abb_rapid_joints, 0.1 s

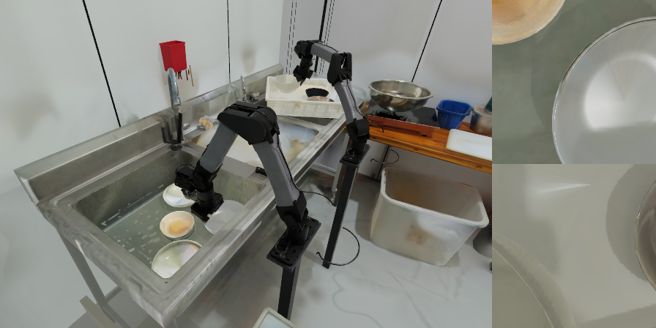R joints -31 133 141 -72 10 49, 447 -612 250, 27 -35 -90, -96 -18 -22, 7. L joints 11 114 53 -19 16 10, 336 337 7, 20 -23 -95, -2 -97 23, 56. Camera -193 848 707, 48 -68 -55, -82 -58 0
T_ROB_R: MoveAbsJ [-31.0,133.0,141.1,-72.5,9.7,48.5], vmax, fine, tool0;
T_ROB_R: g_MoveTo 7.0;
T_ROB_L: MoveAbsJ [11.2,114.3,53.2,-19.3,15.8,9.9], vmax, fine, tool0;
T_ROB_L: g_MoveTo 55.6;

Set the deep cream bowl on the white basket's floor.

T_ROB_R: MoveAbsJ [-31.1,134.0,141.1,-71.3,10.3,49.2], vmax, fine, tool0;
T_ROB_R: g_MoveTo 1.2;
T_ROB_L: g_MoveTo 55.8;
